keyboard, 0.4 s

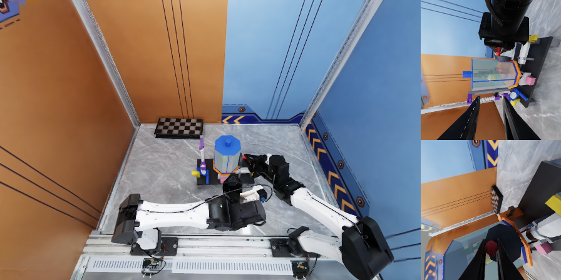R 167 688 465, -53 30 79, -3 93 -37, 16. L 85 622 319, 13 31 94, 11 94 -33, 37. Camera 897, -1 77 64, 100 1 0

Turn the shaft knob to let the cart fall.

R> r7 w3 i1 x5 L> x1
